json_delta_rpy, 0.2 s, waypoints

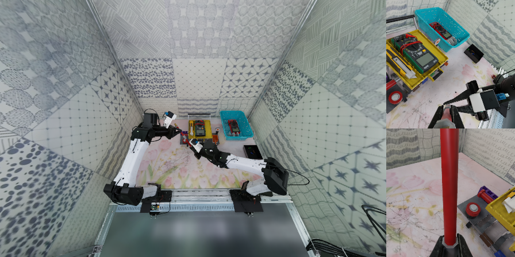R 273 63 199, 56 73 -39, 82 -57 9, 14. L 303 139 356, 38 -81 -45, -73 -56 40, 10. Camera -113 57 887, 63 -1 -77, -1 -100 0

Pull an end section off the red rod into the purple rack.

{"right": {"position": {"x": -2.8, "y": -5.2, "z": -18.0}, "rotation": {"roll": -2.7, "pitch": 2.7, "yaw": -0.7}, "grip": 0.00}, "left": {"position": {"x": 3.3, "y": 1.1, "z": 7.6}, "rotation": {"roll": -0.3, "pitch": -2.5, "yaw": 0.1}, "grip": 0.00}}
